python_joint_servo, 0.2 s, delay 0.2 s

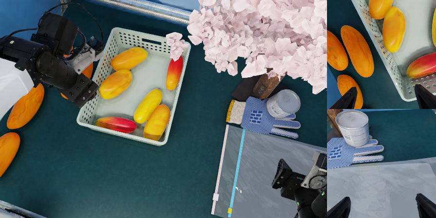R joints -1 86 26 24 -2 0, 371 -309 59, 81 1 -59, 1 -100 -1, 92. L joints 0 100 87 -61 -3 23, 383 312 154, 27 5 -96, -36 -92 -15, 85. Camera 161 6 762, 35 11 -93, 31 -95 0
right.servo_j([-0.019, 1.495, 0.447, 0.427, -0.038, -0.004])
right.gripper.move(0.092)
left.servo_j([-0.008, 1.747, 1.515, -1.070, -0.049, 0.395])
left.gripper.move(0.085)

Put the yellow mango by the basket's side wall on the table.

left.servo_j([-0.109, 1.995, 1.807, -1.191, -0.086, 0.375])
left.gripper.move(0.086)
